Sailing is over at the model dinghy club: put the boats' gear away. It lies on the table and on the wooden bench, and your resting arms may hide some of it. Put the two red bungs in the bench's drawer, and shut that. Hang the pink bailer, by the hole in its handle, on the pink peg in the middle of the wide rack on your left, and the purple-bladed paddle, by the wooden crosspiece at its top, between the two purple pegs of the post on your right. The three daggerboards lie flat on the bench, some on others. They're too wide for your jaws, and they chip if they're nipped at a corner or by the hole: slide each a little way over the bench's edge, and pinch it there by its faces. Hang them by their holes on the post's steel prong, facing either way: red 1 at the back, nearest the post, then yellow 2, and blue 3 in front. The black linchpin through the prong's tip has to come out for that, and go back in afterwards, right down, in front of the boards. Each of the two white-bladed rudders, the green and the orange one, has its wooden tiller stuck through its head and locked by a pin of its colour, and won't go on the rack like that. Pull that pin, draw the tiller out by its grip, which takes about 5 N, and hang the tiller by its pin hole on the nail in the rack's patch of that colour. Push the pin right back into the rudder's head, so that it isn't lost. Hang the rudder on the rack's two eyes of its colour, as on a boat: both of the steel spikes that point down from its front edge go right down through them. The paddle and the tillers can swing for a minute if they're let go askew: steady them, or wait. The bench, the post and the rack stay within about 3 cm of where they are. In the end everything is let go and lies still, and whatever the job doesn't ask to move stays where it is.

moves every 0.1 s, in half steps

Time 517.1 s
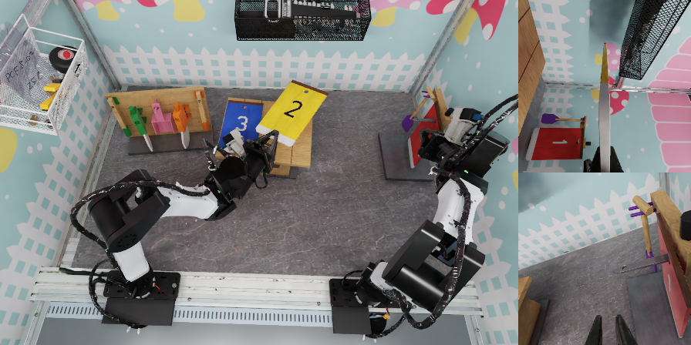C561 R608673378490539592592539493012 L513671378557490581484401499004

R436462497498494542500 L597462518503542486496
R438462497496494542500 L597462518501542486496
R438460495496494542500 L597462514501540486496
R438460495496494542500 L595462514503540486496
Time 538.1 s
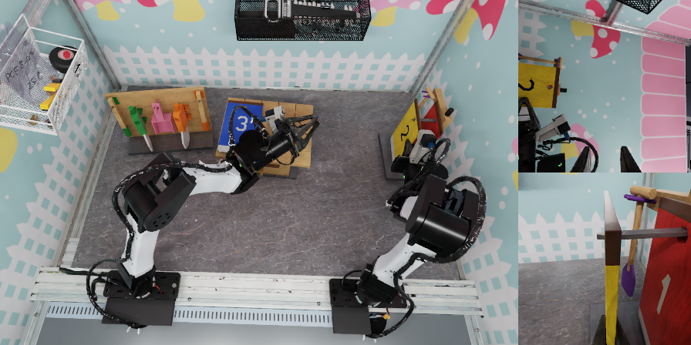C561 R609696386513509599599499487005 L536662380584477549470405508023

hold
R502502500
R506502500
R510502500
R516502499
R516502499
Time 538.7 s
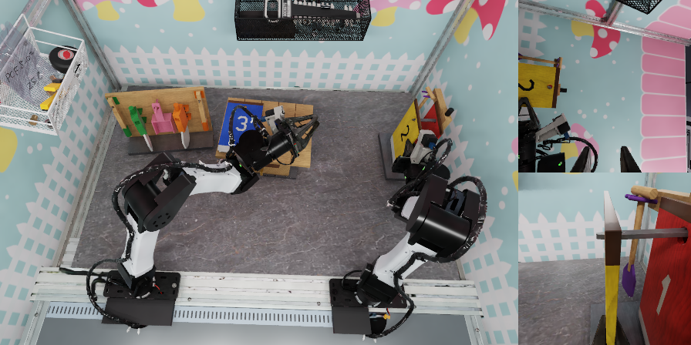C561 R610696386511509599599499489005 L536662380584477549470405508023

R520502499
R520502499
R518502499
R518502501
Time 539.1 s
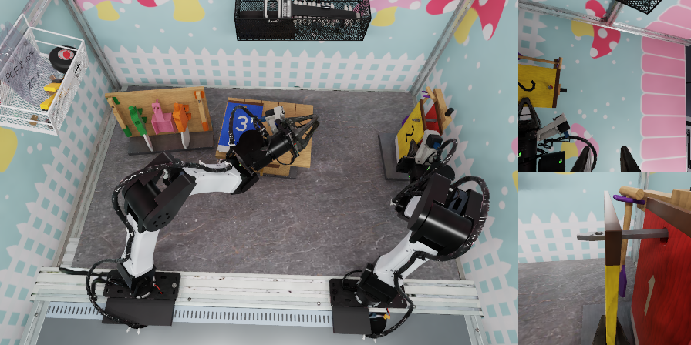C561 R613696386513509599599499487005 L536662380584477549470405508023

R518502501
R516502501
R516502499
R516502499498500500497
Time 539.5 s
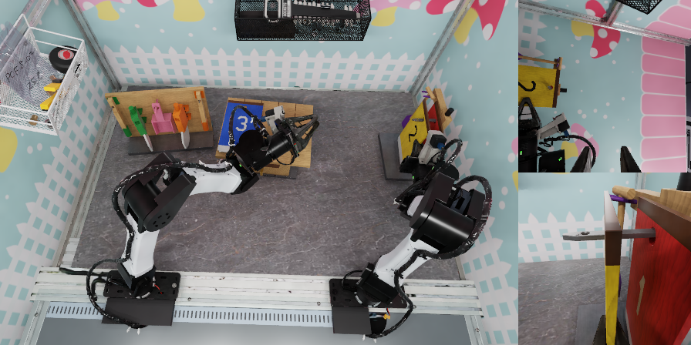C561 R616696386513509599599499487005 L536662380584477549470405508023

R518502499
R518502499
R518504501
R516504501
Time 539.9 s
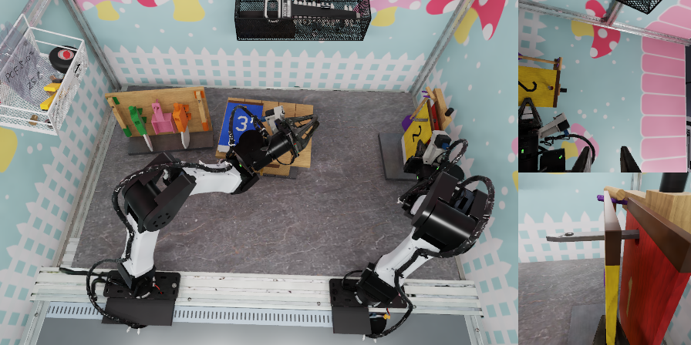C561 R619696386513509599599499487005 L536662380584477549470405508023

R516504501
R516504499
R512506499
R510508500
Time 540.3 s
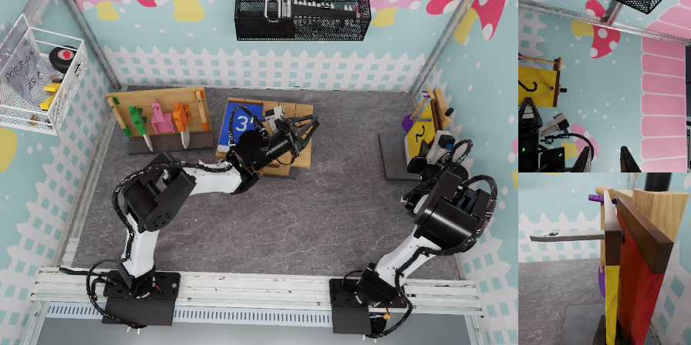C561 R621696386513509599599499487005 L536662380584477549470405508023

R504508500
R500506500
hold
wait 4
R500502500498500500514
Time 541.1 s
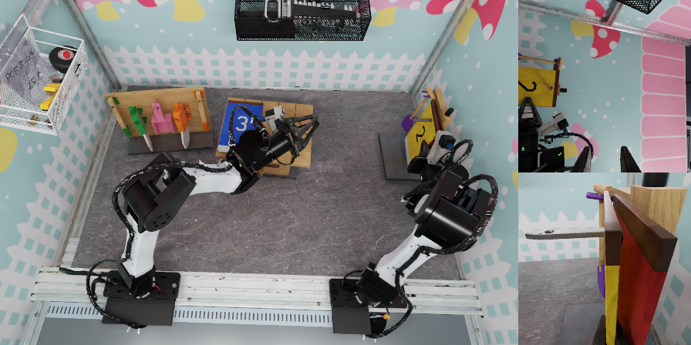C561 R622697386513510599599499487005 L536662380584477549470405508023

R500502498498500500507
R500502498498500500505
R498504498
R500506498
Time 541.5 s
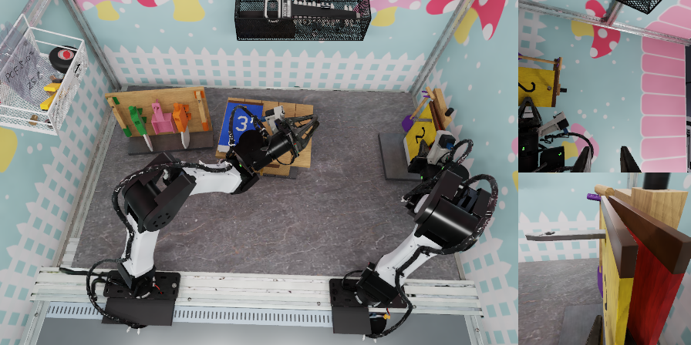C561 R622696386513509599599498487012 L536662380584477549470405508023

R500506498
R500506498
R498504492 L494504504500498504500
R497504484 L490506508502496508500
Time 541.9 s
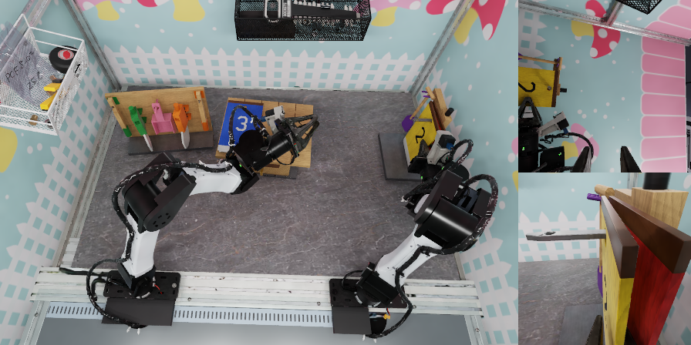C561 R622696386513509599599498487012 L536662380584477549470405508023

R495502468 L479514521507488520500
R492500452 L467520534509482530500
R487496445 L456528546512476540495
R485494445 L450538550514472547495
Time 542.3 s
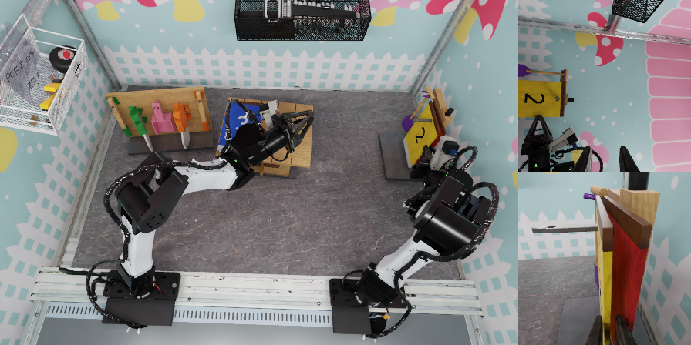C561 R622695380514509599599498486012 L533661384583483553479402501020

R484498459 L450552552512472553494
R483504469 L450560552511472558500
R485508481 L448564554511474560495
R487510487 L446560554511476562500
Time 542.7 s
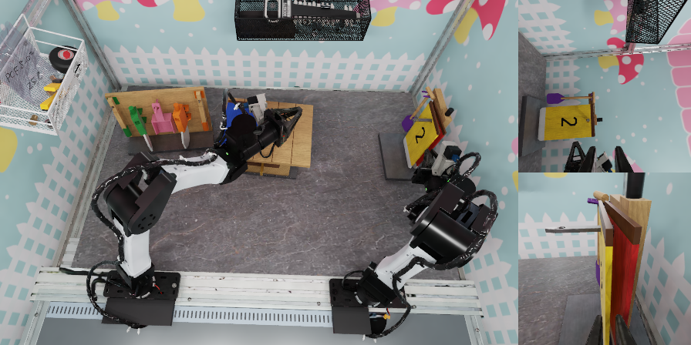C561 R622694376513509599599498487012 L526667391579499562504400493014

R489510488 L446552554511478562500
R490510490 L448542554511480560500
R492510490 L448534552511482560495
R492510490 L446536550511484560495
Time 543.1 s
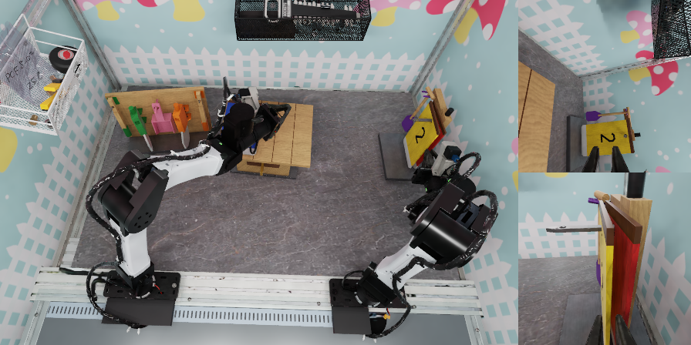C561 R621694376513509599599498487012 L520672399571515569530405489009

R492510490 L444540551509486562500
R492510490 L442542549509488564500
R492510490 L442542549507490564500
R494508492 L442548549505490566500
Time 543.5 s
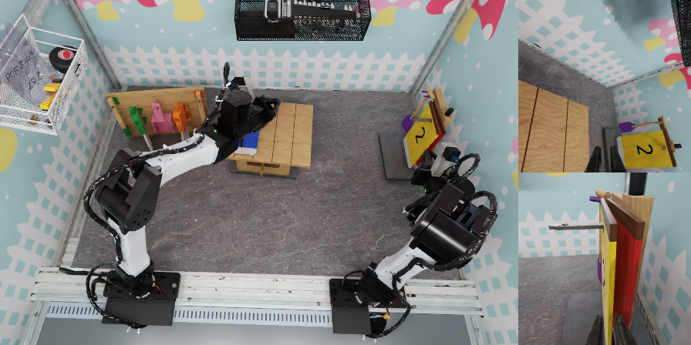C561 R621695375513509599599498487012 L513674406562528573554417486008

R496506494 L442556549501492566500
R498506496 L442566551497494568500
R498508498 L442582551493496570492
R500506498 L442596551489498573492
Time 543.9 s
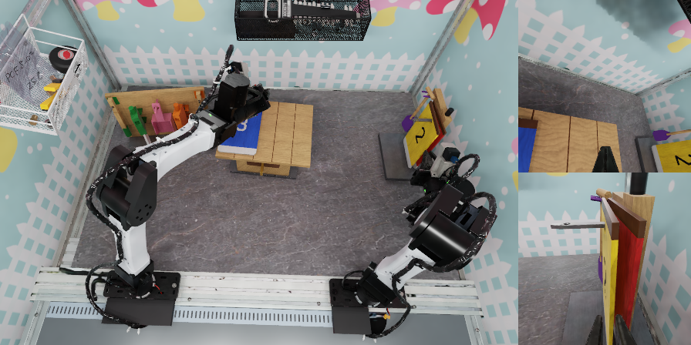C561 R620695375513509599599498487012 L506673413551539576573434484000

R500506498 L440600547487500573500
R500506498 L440596545485502573500
R500506498 L438590543485504571500
R500506498 L436588543483506571500
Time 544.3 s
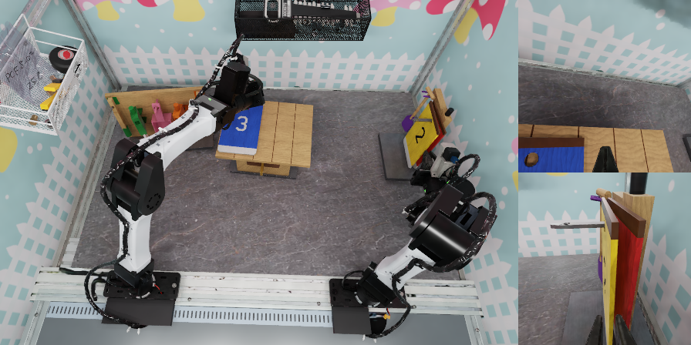C561 R620695375513509599599498487012 L499679421539553575589457484000

R500506498 L438588539481508569500
R498506500 L441588533479508563500
R498504500 L447586522478506555500
L453582514480506547500
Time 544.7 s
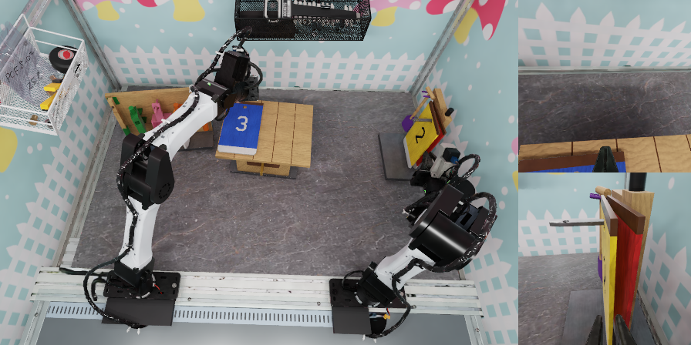C561 R620695375513510599599499487012 L493683427528563572596478482000

L458578512482506541500
L462570512484504537500
L464566512483502533500
L466562512485502531500
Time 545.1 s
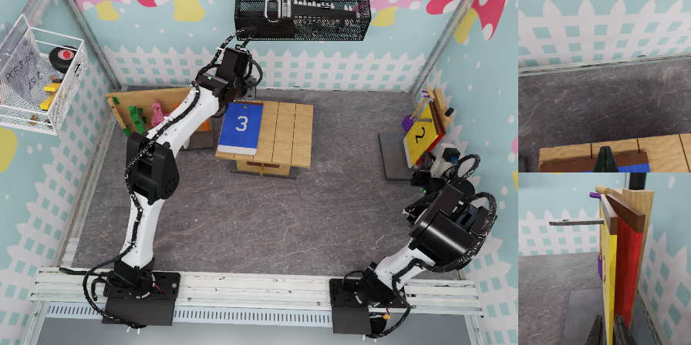C561 R620695375513510599599499487012 L490685429522568569597489479000

L466562510485502529500
L466562512485502527500
L470560509485500523500
L474558505487498519500
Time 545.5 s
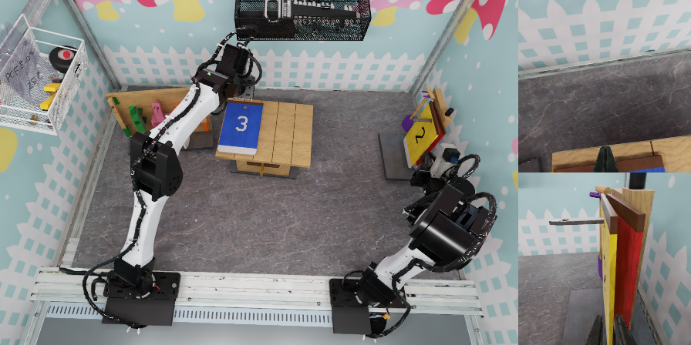C561 R620695375513510599599499487012 L488686431519571568597496477000

L478556501487498517500
L482554501489498515500
L484552503491498512500
L484552503490498510500
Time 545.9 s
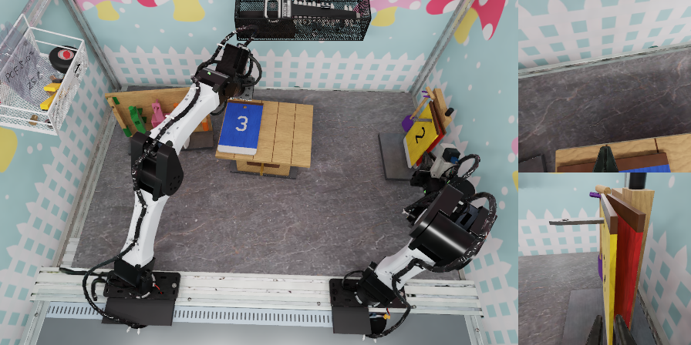C561 R620695375513510599599499487012 L488687431518572567597497477000

L484550503490496510500
L484552503490496510500
L484552503490496510500
L484552503490496510500
L484552503490498510500
L484552503490496510500
L486548503490498508500
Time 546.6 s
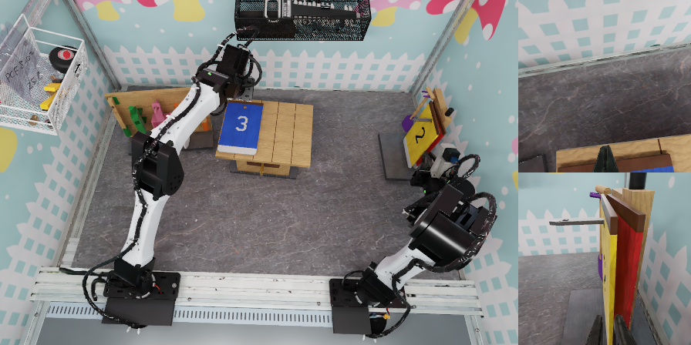C561 R620695375513510599599499487012 L487688431517573567597498477000

L488544501490498508500
L488540501492498508500
L488536501492498508500
L488534503494498506500
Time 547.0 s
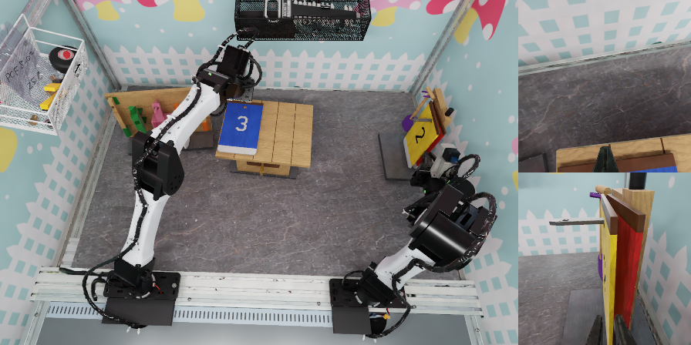C561 R620695375513510599599499487012 L487689431516573566597499478000

L490534502494498506500
L490534502494498506500
L490534502494498506500
L490534502494498506500
L488534503494498506500
L490532502494498506500
L492528500494498504500
L494522498494500504500
